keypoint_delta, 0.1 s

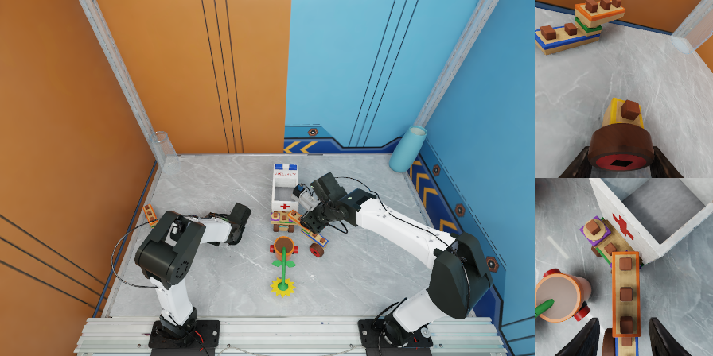R 128 730 442, -35 87 35, 68 -2 73, 45. L -241 828 477, -69 52 50, 34 -38 86, 51. Camera 871, -1 76 65, 100 1 0

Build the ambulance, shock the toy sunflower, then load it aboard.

R500500500497500496503500503 L500503499482513464510481535
